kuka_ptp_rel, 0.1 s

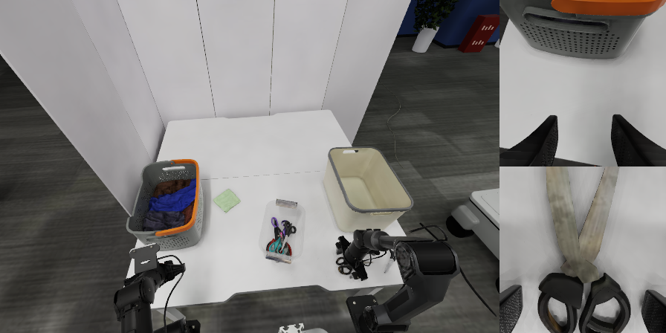R joints -1 96 -29 2 29 76, 206 -314 14, -1 2 -100, -99 -16 1, 90. L joints 17 37 -33 -7 56 10, 173 346 216, 56 11 -82, 18 -98 0, 41. Camera -94 70 936, 69 -3 -73, -7 -100 -3

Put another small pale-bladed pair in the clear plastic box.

R: PTP_REL {A1 -0.04, A2 0.00, A3 0.09, A4 -0.05, A5 -0.14, A6 -0.07}
R: GRIP(74.8)
L: GRIP(41.4)
